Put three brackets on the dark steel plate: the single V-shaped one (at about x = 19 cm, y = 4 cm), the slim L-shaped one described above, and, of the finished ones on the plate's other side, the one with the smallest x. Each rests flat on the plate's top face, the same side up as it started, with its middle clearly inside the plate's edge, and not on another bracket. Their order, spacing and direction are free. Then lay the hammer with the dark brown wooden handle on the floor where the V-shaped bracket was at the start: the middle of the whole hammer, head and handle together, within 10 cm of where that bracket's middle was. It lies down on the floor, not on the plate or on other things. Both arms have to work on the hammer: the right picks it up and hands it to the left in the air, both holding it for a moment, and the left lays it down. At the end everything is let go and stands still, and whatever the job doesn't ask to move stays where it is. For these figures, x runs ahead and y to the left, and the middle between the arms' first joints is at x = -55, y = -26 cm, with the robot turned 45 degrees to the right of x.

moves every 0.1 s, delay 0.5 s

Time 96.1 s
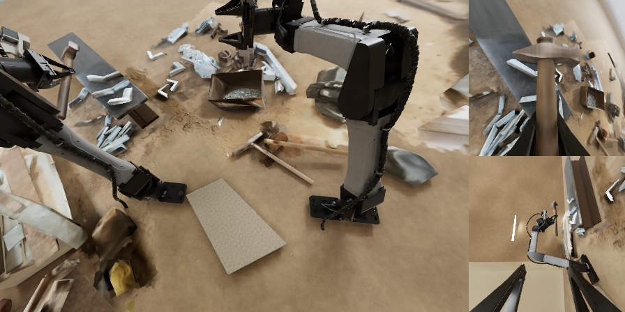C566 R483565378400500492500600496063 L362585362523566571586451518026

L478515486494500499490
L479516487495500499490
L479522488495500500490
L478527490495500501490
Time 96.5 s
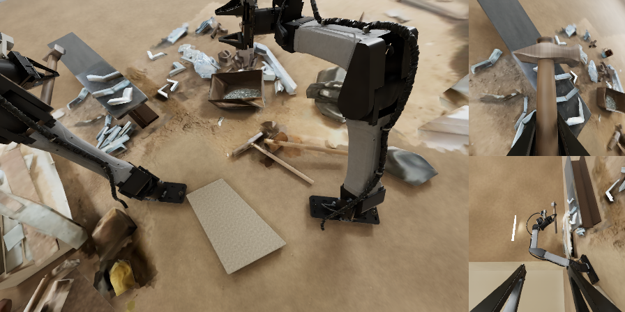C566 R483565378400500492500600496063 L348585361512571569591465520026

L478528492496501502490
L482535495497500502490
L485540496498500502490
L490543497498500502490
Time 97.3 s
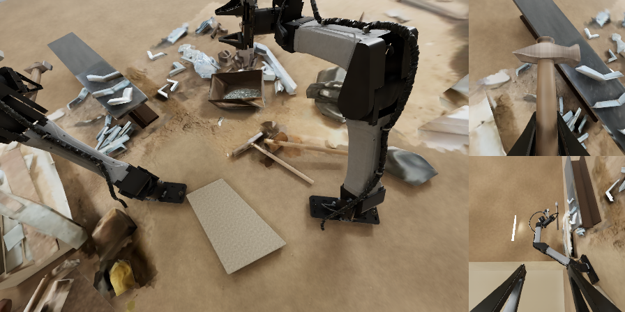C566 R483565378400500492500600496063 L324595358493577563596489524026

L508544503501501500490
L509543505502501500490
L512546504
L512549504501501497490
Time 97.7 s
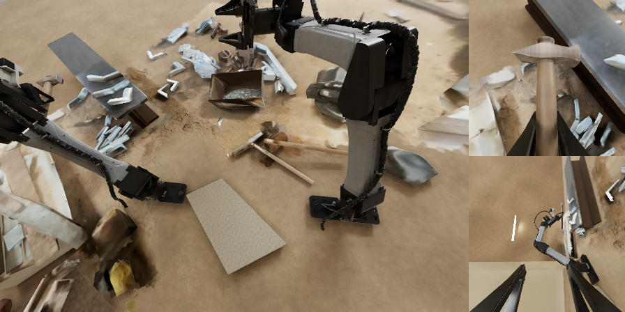C566 R483565378400500492500600496063 L320609358488579560597496525026

L512551502501501495490
L513552500500501494490
L515549499500501492490
L515536499500501492490
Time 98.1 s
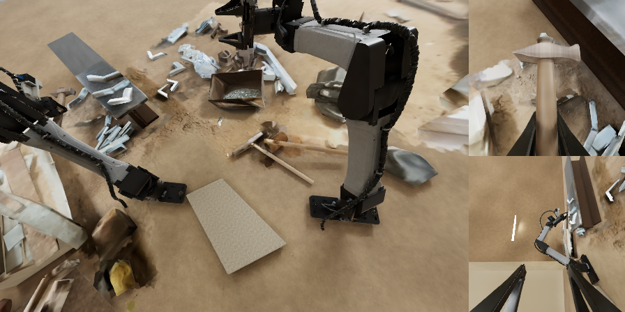C566 R483565378400500492500600496063 L319622358482578559597502526026

L516525499501501492490
L517517499501501492490
L519515498500501491490
L520516497500501490523
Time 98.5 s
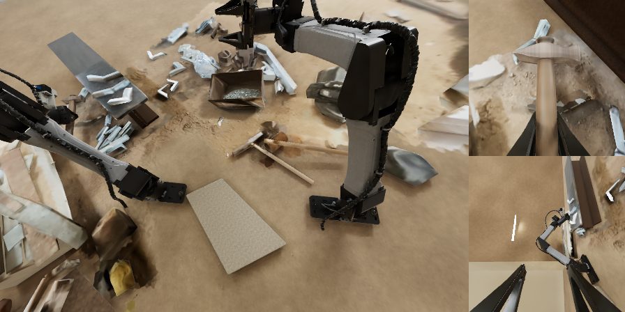C566 R483565378400500492500600497063 L318634359480578560596505526026

L522516496499501490523
L523518496499501489517
L528522492497501486500
L528523491496501485500
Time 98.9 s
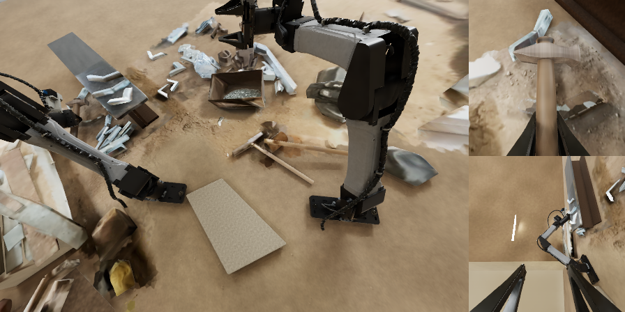C566 R483565378400500492500600497063 L317638359478577560596507526026

L524520491496500487500
L520506488496500489500
L516494485496500492500
L513476482497500494500
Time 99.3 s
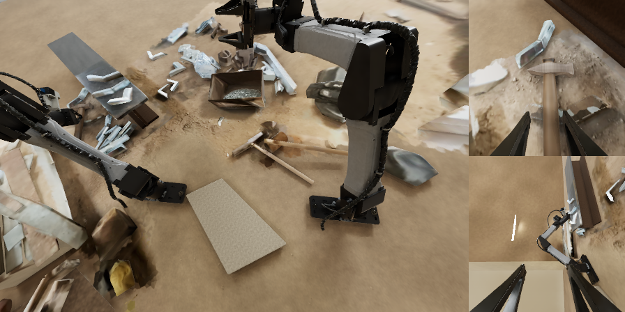C566 R483565378400500492500600497063 L315637361476574563596510525047

L513463479498500495500
L510460480498500497500
L506459481
L504463483
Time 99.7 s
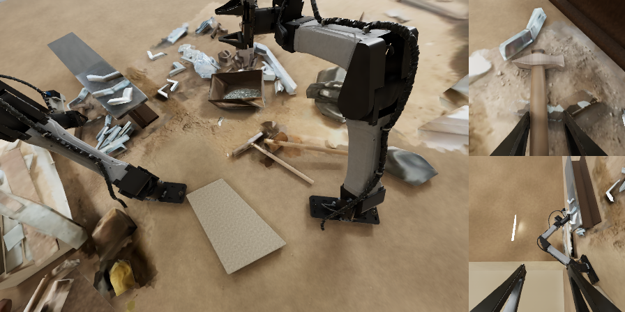C566 R483565378400500492500600497063 L320640360482576562597503524047

L502465485
L500466487
L500472489
L500476490
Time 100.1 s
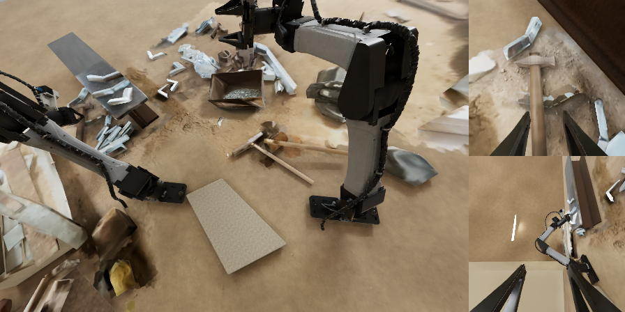C566 R483565378400500492500600497063 L323631356485577562597500524047

L500478490
L499478491
L498476491
L497476491
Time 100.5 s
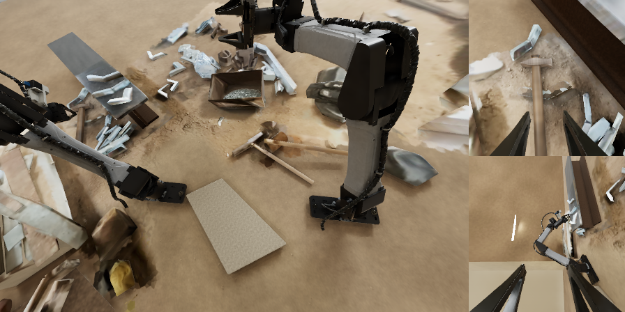C566 R483565378400500492500600497063 L324623354486578561597499524047

L497476492
L497477492
L498479492
L498482493
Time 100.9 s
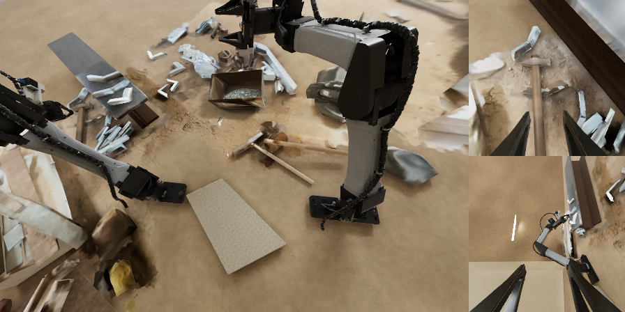C566 R483565378400500492500600497063 L325620353487579560597497524047

L497484493
L497485494
L496486494
L496486494
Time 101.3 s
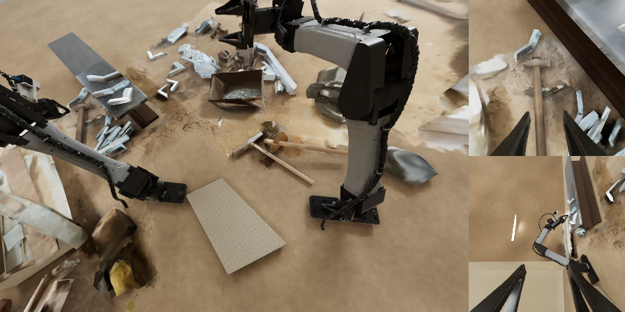C566 R483565378400500492500600497063 L325617352487579560597497524047

L496487495
L498491497
L500497499
L501502500
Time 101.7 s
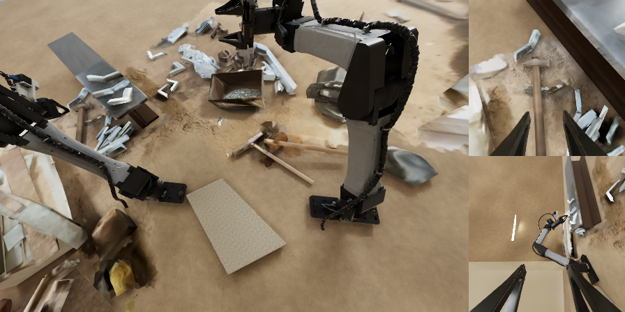C566 R483565378400500492500600497063 L325616351488579560597497524047

L501503500
L500503500
L500503500
L500503500
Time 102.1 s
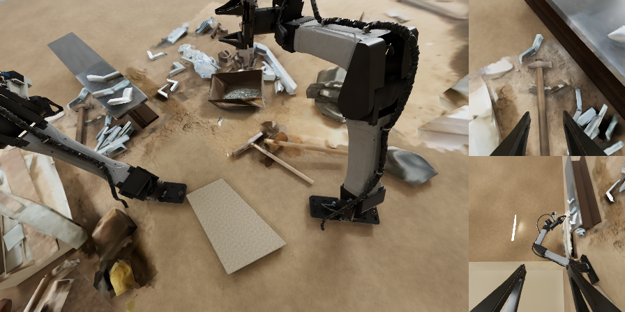C566 R483565378400500492500600497063 L324612350485578561597500524047

L500503500
L500503500
L500502500
L500502500
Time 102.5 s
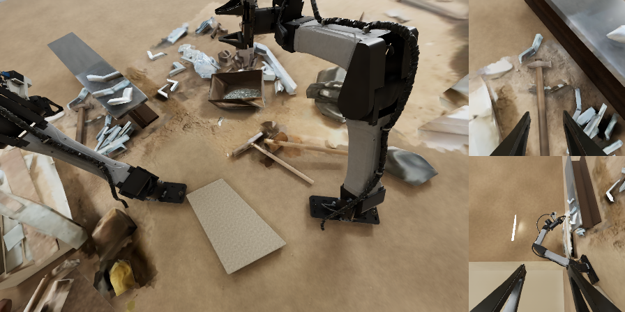C566 R483565378400500492500600497063 L324612350485578560597499524047

L500502500
L500502500
L500502500
L500502500
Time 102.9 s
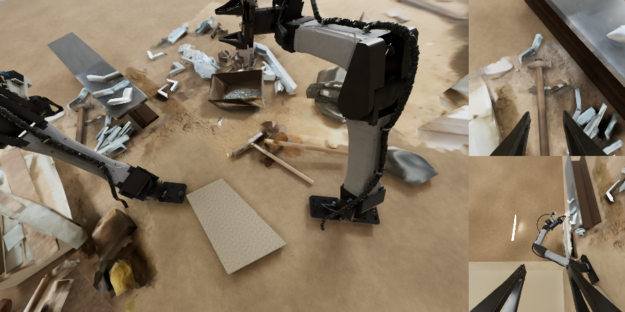C566 R483565378400500492500600497063 L324612350485578560597499524047

L500502500
L500502500
L500502500
L500502500
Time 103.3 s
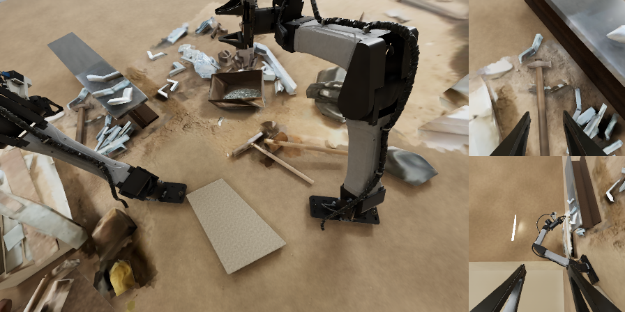C566 R483565378400500492500600497063 L324612350485578560597499524047

L500502500
hold
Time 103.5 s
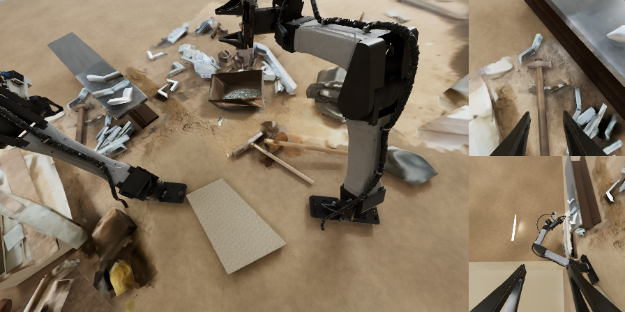C566 R483565378400500492500600497063 L324612350485578560597499524047

done
